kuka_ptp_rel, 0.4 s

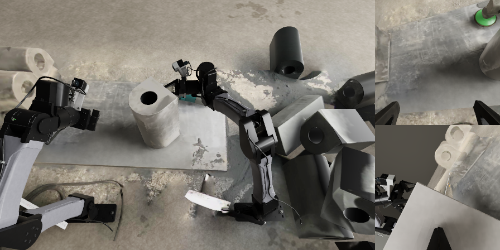R joints 26 125 98 21 -68 57, 428 47 274, -7 100 -3, 46 1 -89, 0. L joints -13 67 87 -70 -10 6, 283 310 321, 64 4 -77, -19 -96 -21, 92. Camera -107 -39 904, 51 -1 -86, -1 -100 1

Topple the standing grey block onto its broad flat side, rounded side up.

R: PTP_REL {A1 -0.54, A2 2.74, A3 3.56, A4 -0.12, A5 -0.85, A6 0.07}
L: PTP_REL {A1 -30.69, A2 -5.39, A3 -17.95, A4 26.10, A5 -28.15, A6 -4.68}
